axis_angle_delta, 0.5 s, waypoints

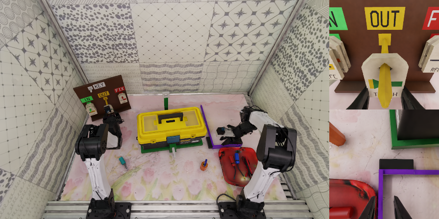R 321 -279 65, -6 54 -84, 100 8 -2, 28. L 511 383 94, 91 40 -11, 40 -91 -1, 45. Camera -107 29 895, 62 2 -78, 0 -100 -2

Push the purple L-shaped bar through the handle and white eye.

right position: -0.8 1.5 -3.0; rotation: -0.50 -0.25 -0.83 0.4; gripper: 2.8
left position: -1.0 -0.5 0.0; rotation: -1.00 0.00 -0.01 0.5; gripper: 5.8
